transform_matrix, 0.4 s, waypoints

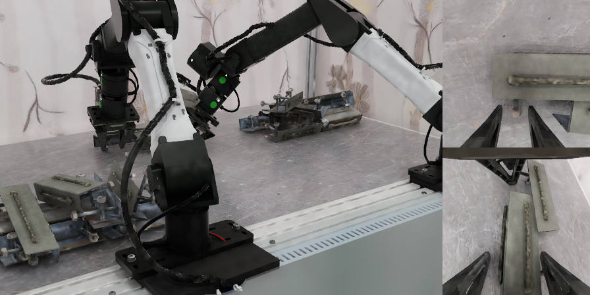R 489 54 30, 26 60 -75, 97 -18 19, 81. L 512 218 30, 34 -3 -94, -11 -99 -1, 39. Camera -628 649 401, 80 -51 -30, -54 -84 0
right matrix: 0.020 0.965 0.261 0.489 0.778 -0.179 0.602 0.054 0.627 0.191 -0.755 0.030; gripper: 0.081
left matrix: 0.934 -0.113 0.338 0.512 -0.109 -0.994 -0.031 0.218 0.339 -0.008 -0.941 0.030; gripper: 0.039

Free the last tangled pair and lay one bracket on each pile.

right matrix: 0.029 0.958 0.286 0.497 0.774 -0.202 0.600 0.061 0.633 0.204 -0.747 0.034; gripper: 0.082
left matrix: 0.928 -0.117 0.354 0.520 -0.108 -0.993 -0.044 0.216 0.357 0.003 -0.934 0.031
